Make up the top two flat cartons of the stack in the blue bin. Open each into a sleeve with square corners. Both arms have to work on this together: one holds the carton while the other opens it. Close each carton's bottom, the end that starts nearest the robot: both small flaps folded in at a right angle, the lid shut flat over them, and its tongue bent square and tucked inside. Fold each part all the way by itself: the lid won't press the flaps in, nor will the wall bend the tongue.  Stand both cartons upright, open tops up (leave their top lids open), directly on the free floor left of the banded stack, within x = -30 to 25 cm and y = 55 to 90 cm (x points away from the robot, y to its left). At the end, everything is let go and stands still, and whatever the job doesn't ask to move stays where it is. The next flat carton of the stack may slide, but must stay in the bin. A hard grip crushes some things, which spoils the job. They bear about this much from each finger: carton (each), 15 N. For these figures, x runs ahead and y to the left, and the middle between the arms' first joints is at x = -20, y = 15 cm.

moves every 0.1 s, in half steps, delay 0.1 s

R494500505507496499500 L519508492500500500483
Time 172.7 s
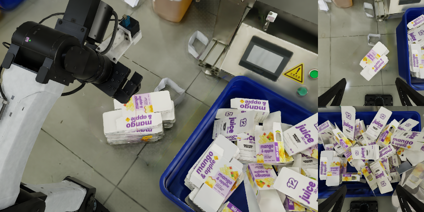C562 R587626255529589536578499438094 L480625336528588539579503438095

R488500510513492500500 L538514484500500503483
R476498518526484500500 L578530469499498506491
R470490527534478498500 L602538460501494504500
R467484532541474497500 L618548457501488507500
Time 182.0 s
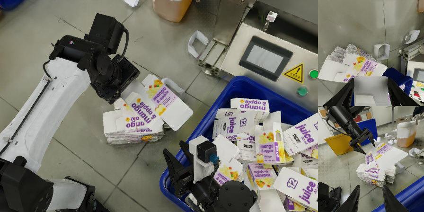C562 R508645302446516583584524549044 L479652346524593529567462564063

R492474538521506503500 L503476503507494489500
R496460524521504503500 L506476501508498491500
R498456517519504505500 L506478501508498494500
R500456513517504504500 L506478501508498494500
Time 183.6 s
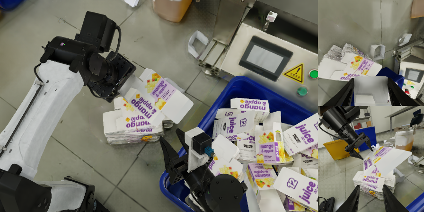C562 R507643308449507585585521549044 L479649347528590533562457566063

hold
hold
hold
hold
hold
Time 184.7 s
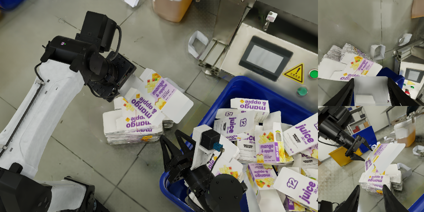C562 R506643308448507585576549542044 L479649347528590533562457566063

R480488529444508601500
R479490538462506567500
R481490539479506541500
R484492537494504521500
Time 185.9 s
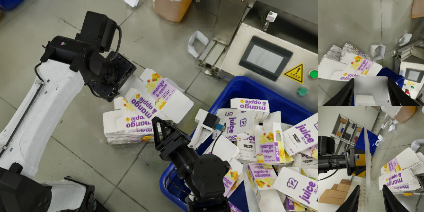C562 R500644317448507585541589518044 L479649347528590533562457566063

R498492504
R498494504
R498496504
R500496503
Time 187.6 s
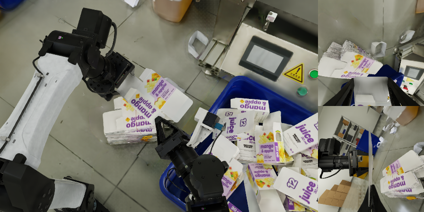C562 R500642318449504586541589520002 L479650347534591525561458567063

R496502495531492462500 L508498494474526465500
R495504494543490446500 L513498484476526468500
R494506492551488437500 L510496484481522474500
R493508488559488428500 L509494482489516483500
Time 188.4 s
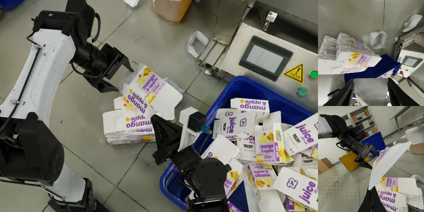C562 R497638317440493580572538558002 L479650350551585507563457565063

R492520484568488416500 L504496483493502495500
R491522486561488423500 L504498486493502495500
R493524488555490429500 L504498489
R495526494542490442500 L504498492
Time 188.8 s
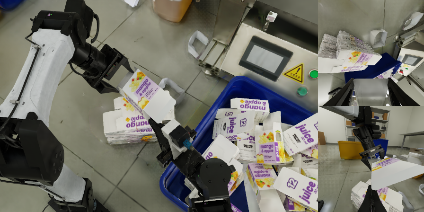C562 R495637314432490573573488567002 L479649349553585506562457565063

R497526497533492452500 L505498493
R498528501520494465500 L503500495
R500530503510496474500 L502500496
R502530506500498484500
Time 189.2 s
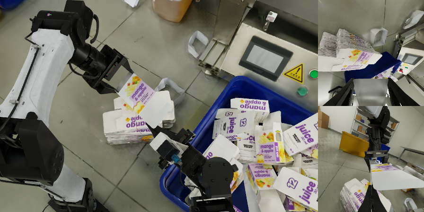C562 R494637313427490568565459564002 L479649348554584505562457565063

R505532506494500489500
R506532508489500493500
R508532509489502496500
R508532509487502497500
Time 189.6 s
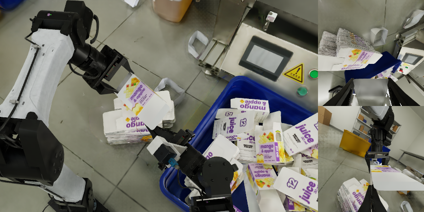C562 R494637312426491567563453562002 L479649348554584504562457566063

R506528508487502497500
R505520506490502498500 L498502504
R501506502 L498502510505498503500
L499502514507498502500
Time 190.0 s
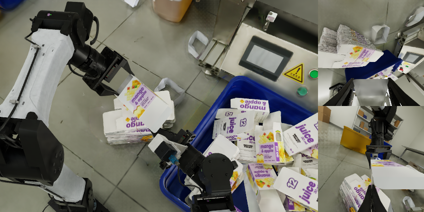C562 R494641313427496568563456564002 L480649346555583501562458567063

R499496498 L496502514507498502500
R500494497 L496502514507498502500
R497494497 L496502511507498502500
R500494497 L498502510505500503500
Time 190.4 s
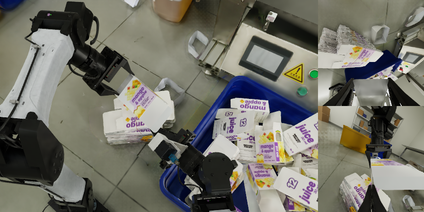C562 R495641314427496569563457564002 L480649346555583502562458566063

R497494497 L498502507
R497494497 L497502505
R497494497 L495502504
R499494496 L497502503
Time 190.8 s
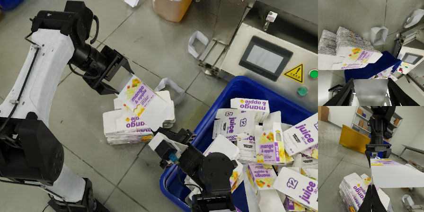C562 R495641314428496569564457564002 L479649347554584503562457566063

R497494497
R497494497
R497494497
R499496496
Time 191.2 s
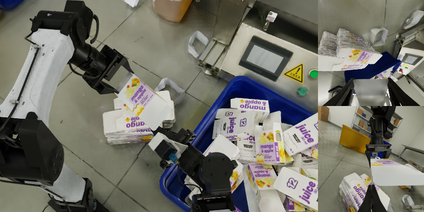C562 R495641314428496569564457564002 L479649348554584504562457566063

R499496496
R497496497
hold
hold
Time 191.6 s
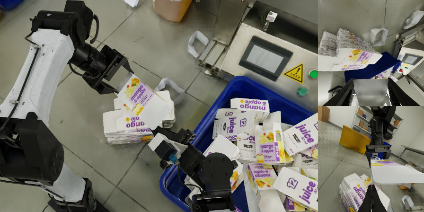C562 R495641314427496569563456564002 L479649348554584504562457566063

hold
R502500499500500500540
R502500499500500500540
R506496498497500500540
R509492498496502498540
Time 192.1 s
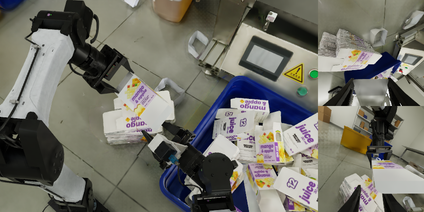C562 R494641313426496568562456565045 L479649348554584505562457566063

R519484495492504496532
R526484494486506496513
R532486504485506494500
R533490514485504494500
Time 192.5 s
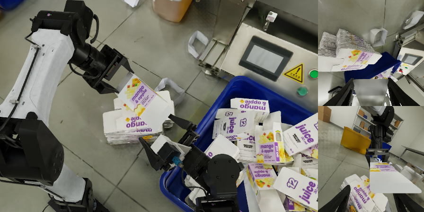C562 R497636311427496568562455564080 L479649348554584505562457566063

R529500528486502496500
R524508535486502499500
R505512537489500499500
R489522540489500499500
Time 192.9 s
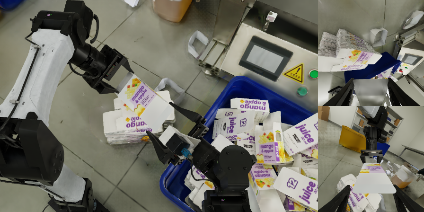C562 R501632314428498569562455564080 L479649348554584505562457566063

R485528536487502500500
R486526530489502499500
R489522522490504500500
R494520518492504499500
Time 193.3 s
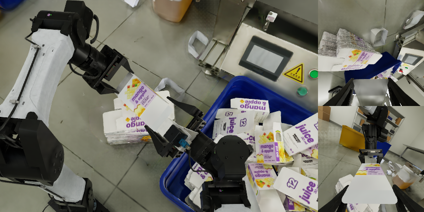C562 R499632317426499568561456566080 L479649348554584504562457566063

R498520517492506499500
R498520517492506499500
R498520517492506499500
R500520516492506499500
R501518514492504499500
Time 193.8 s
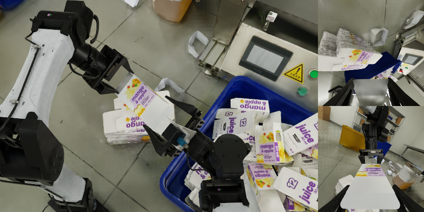C562 R498633318427500568561457566080 L479649348554584504562457566063

R503512510
R501506504
R501500502
R500500500
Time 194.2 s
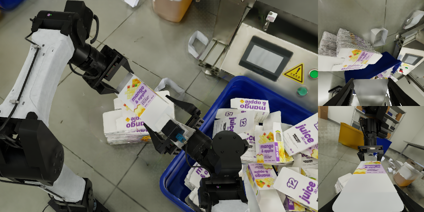C562 R499635320428503569562459566080 L479649348554584504562457566063

hold
hold
R502500496505500503495
R504502492507500505495
R502504493508500504494
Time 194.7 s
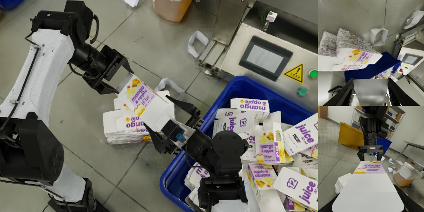C562 R499635320428503569562459566079 L479649348554584504562457566063

R504506492504500505494
R502506493501500504494
R502506493500500503494
R501506494500500503494
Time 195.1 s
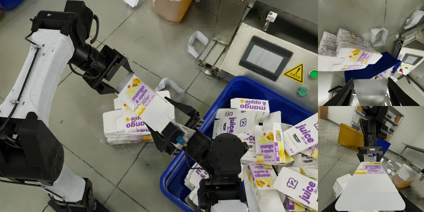C562 R499635320428500569563457565070 L479649348554584504562457566063

R502506496500500503494
R502506496500500503494
R502506496500500503494
R503504497500500503494
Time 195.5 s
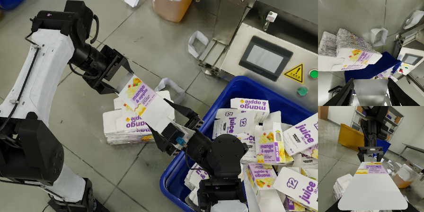C562 R499635319428499569563457565063 L479649348554584504562457566063

R502504499497500503494
R502506499497500503494
R500504500498500501494
R500504500498500501494
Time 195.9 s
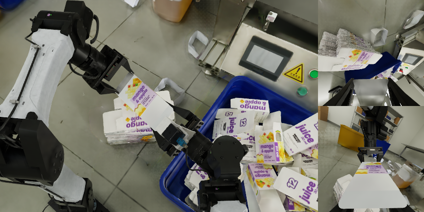C562 R499635319428498569563457565055 L479649348554584504562457566063

R501504502497500500494
R500504503497500500494
R497504503499500498494
R495504504499500498494
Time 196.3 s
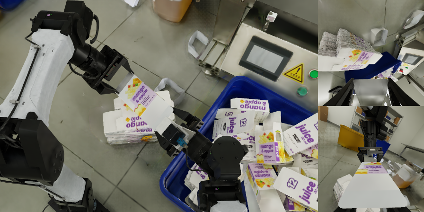C562 R499635319428498569563458565047 L479649348554584504562457566063

R497504505499500498494
R495502507499500498494
R494500508500500500494
R492498506500500500494
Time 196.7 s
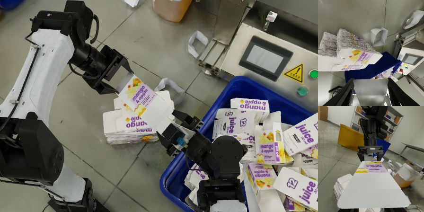C562 R499636319428499569563458565039 L479649348554584504562457566063

R492496506502500499494
R492492506503500500495
R492490506
R492488506
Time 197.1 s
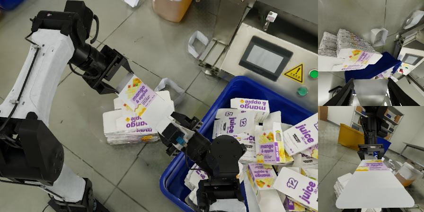C562 R499638320428500569563459566032 L479649348554584504562457566063

R491486505
R493482504
R493482504
R497484503
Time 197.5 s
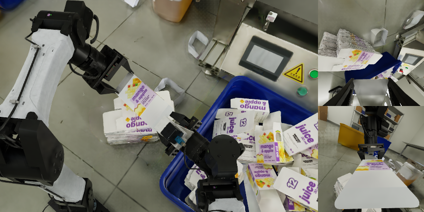C562 R498638320428500569563459566032 L479649348554584504562457566063

R500490503
R501494502
hold
hold
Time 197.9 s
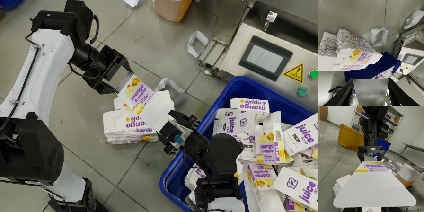C562 R497636320428499569563458565032 L479649348554584504562457566063

R509498492
R516498484
R534496466
R549496446
R554496440505498493500 L500498500506498495500
R543496439510494490500 L501498502510498490500
R524504438503498485500 L507484512524508488500
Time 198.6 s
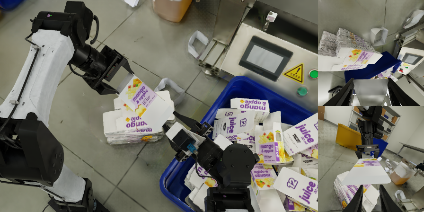C562 R505634316430498572565457562032 L479650347555584504562456566063

R515514436496504483500 L510468531539516488500
R499518439481516487500 L516454541553530492500
R491524448471524490500 L520446546561540496500
R481540461459532498500 L523436543567548499500
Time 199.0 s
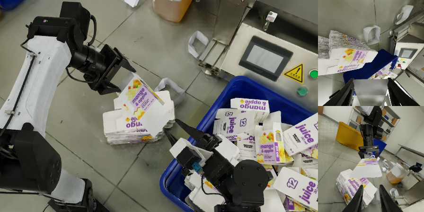C562 R507630307433500574565452559032 L481646348560580511564445554063

R476556468450536502500 L527426545571552501500
R478572477445540512500 L529422538573552504500
R482578481443542519500 L533424530573554507500
R483578488445538527500 L532424520574552511500
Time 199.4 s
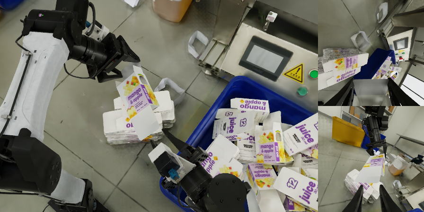C562 R499630302442510581573462557032 L484637352563575520572434521063

R482572494448536535500 L531420516577552514500
R478566502455530543500 L530418511579550517500
R474562509458524550500 L528420508580548522500
R471560519462514555500 L524428506580544527500
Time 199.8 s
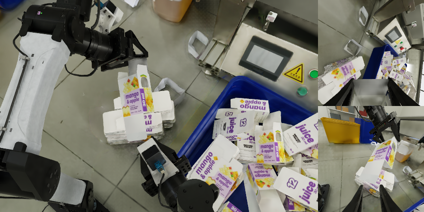C562 R492637301450520584584488552032 L489628352566571526575437482063

R468544524470508561500 L522432505580540530500
R465524529480498566500 L518436503579536533500
R459510529485488570500 L517436502581534535500
R459500526492480566500 L514442504578530532500
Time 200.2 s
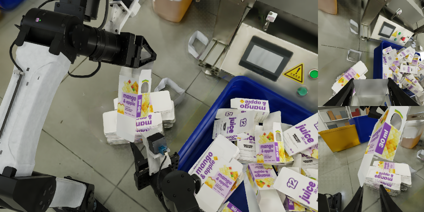C562 R487646306449521583586520547032 L494620348564569533574457448063

R460488520498474564500 L512448505574528530500
R471480511504476551500 L507460512562520524500
R478472505505478540500 L504472517549514522500
R486468496509484526500 L500482526536506515500
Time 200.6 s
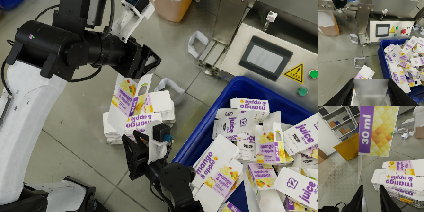C562 R481650311439511578573545551032 L497614343562566542567483428063

R492470494508488516500 L500486528526502510500
R498480494508492509500 L499488527519498505500
R499488496505494503500 L500486526518498503500
R502494496504494502500 L502484524515498503500
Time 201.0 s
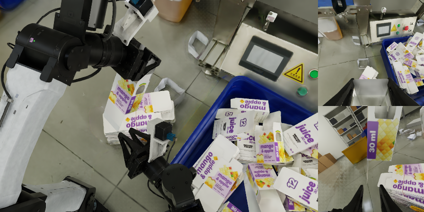C562 R480646311435503576567550555032 L496614344560566545566491425063

R502498496 L502484524517498502500
L501484520514498501500
R500502497 L503488516510498500500
R500506497 L502492509
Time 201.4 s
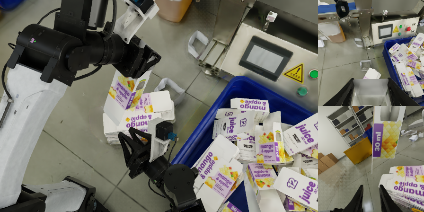C562 R480645310433501575565550557032 L496613346559564549566496425063

R502506499 L501496504
R502506499
R502506499
R502506499
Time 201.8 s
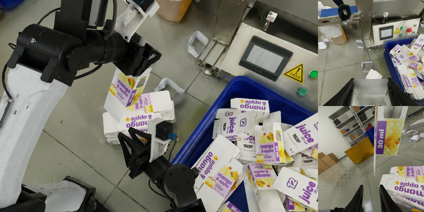C562 R480645310433501574564550558032 L497612347559563550566497425063

R502506499
R499508508497502497500
R497510518499500496500
R490510529
R487504537502500493500
R481492537506500495500
R477488535506500495500
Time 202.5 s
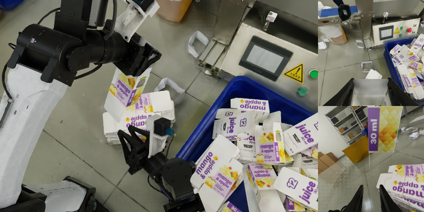C562 R479648314433503574565550557032 L497612347559563550566497425063

R478492526
R481492521
R485494513
R486494509 L502504499
